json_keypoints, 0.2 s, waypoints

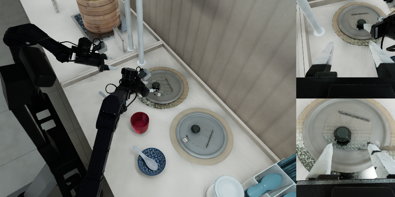R 517 -15 59, 84 -1 -54, 1 -100 3, 61. L 407 144 170, 83 -35 -43, -40 -92 -1, 63. Camera 113 -559 920, 33 47 -82, 81 -59 -1
{"right": {"points": [415.4, -14.1, 123.8, 516.1, 25.8, 57.9, 517.1, -55.6, 60.5]}, "left": {"points": [307.4, 186.2, 221.5, 390.5, 105.7, 169.3, 423.2, 181.7, 169.7]}}

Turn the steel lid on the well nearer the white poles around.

{"right": {"points": [402.3, -25.6, 154.1, 505.6, 18.2, 94.6, 507.3, -64.7, 94.3]}, "left": {"points": [317.4, 166.3, 211.0, 402.3, 87.7, 158.7, 433.1, 164.7, 158.6]}}
